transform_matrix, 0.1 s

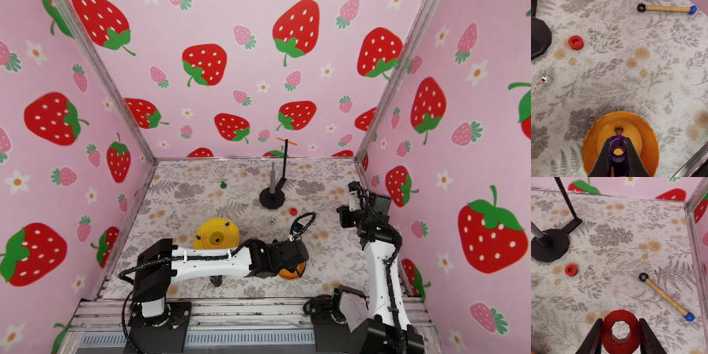R 290 -346 208, 75 8 -66, 10 -99 0, 34. L 171 -146 140, 53 -41 -75, -58 -82 4, 13. Camera -126 -56 898, 64 0 -77, -1 -100 -1
right matrix: 0.658 0.103 0.746 0.290 0.070 -0.995 0.076 -0.346 0.750 0.002 -0.661 0.208; gripper: 0.034
left matrix: 0.624 -0.576 0.527 0.171 -0.410 -0.816 -0.406 -0.146 0.665 0.037 -0.746 0.140; gripper: 0.013

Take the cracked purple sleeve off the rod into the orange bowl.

right matrix: 0.657 0.104 0.746 0.290 0.070 -0.995 0.077 -0.346 0.750 0.001 -0.661 0.208; gripper: 0.028
left matrix: 0.651 -0.521 0.552 0.161 -0.393 -0.853 -0.343 -0.138 0.650 0.006 -0.760 0.119; gripper: 0.009
